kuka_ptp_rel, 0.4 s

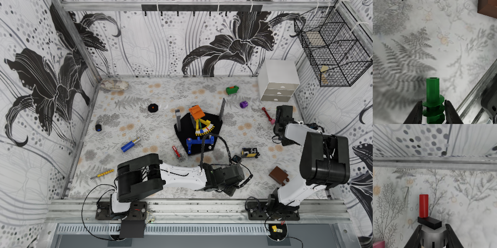R joints -8 96 47 -18 35 70, 319 -448 53, 24 -62 -75, -97 -13 -20, 30. L joints -79 111 67 -14 0 -42, 101 -144 38, 14 -51 -85, -62 -71 32, 26. Camera -125 39 903, 52 1 -86, 0 -100 -1

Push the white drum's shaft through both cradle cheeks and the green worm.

R: PTP_REL {A1 10.90, A2 14.74, A3 19.72, A4 -15.33, A5 6.04, A6 15.62}
R: GRIP(0.0)
L: PTP_REL {A1 6.91, A2 -6.38, A3 -2.60, A4 0.89, A5 -3.48, A6 27.48}
L: GRIP(0.0)
